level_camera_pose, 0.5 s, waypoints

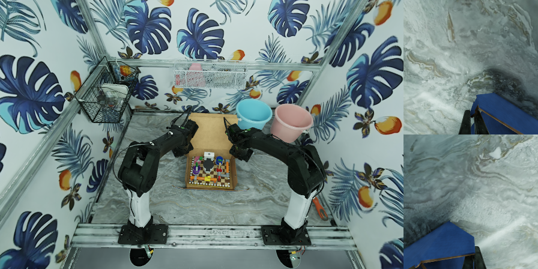R 230 763 492, 17 95 26, 83 0 -56, 3. L -91 762 513, -16 94 29, 85 -2 52, 5. Camera 854, 2 76 64, 100 -3 0
R558691373517595526583500444003 L477691378484594529585498552005

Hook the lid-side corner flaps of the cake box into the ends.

R556692372521595521564503423000 L479692375481595523568496573000
